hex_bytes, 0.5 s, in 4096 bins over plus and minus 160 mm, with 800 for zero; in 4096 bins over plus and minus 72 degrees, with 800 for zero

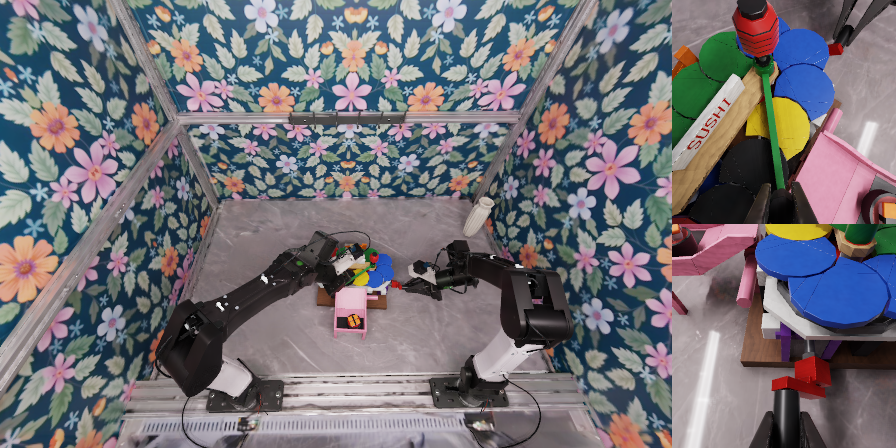R 237 810 404, -82 56 5, 7 2 100, 16. L 31 727 395, 57 77 29, 45 0 -89, 14. Camera 883, 0 77 64, 100 0 0

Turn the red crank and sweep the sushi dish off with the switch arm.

7B89B082D8027FA804E8B800800800800800800EC2
